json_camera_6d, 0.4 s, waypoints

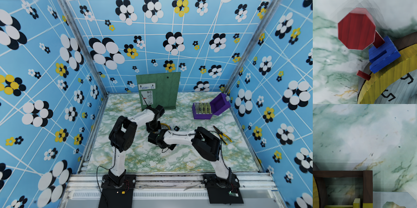R 113 262 908, 40 16 90, 76 49 -42, 15. L -19 205 941, 1 64 77, 99 -13 10, 9. Camera 893, -2 -64 -77
{"right": {"position": [0.113, 0.262, 0.908], "rotation": [0.510, -0.858, -0.070, 0.763, 0.488, -0.423], "gripper": 0.015}, "left": {"position": [-0.019, 0.205, 0.941], "rotation": [-0.164, -0.761, 0.628, 0.986, -0.133, 0.096], "gripper": 0.009}}

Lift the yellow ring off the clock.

{"right": {"position": [0.113, 0.262, 0.908], "rotation": [0.510, -0.857, -0.069, 0.764, 0.488, -0.422], "gripper": 0.000}, "left": {"position": [-0.018, 0.192, 0.922], "rotation": [-0.204, -0.755, 0.623, 0.979, -0.174, 0.109], "gripper": 0.000}}
